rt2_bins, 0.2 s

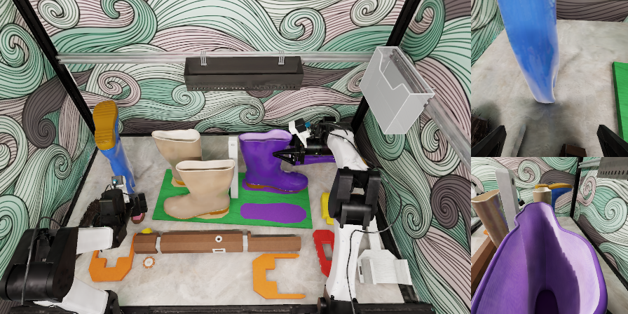R 468 -183 226, 11 99 -12, 99 -11 2, 58. L 379 341 64, 83 20 -52, 21 -98 -5, 94. Camera -127 -56 888, 64 1 -77, 0 -100 -1

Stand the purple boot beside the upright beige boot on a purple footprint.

0 128 128 128 128 129 128 29 128 128 128 128 128 128 0
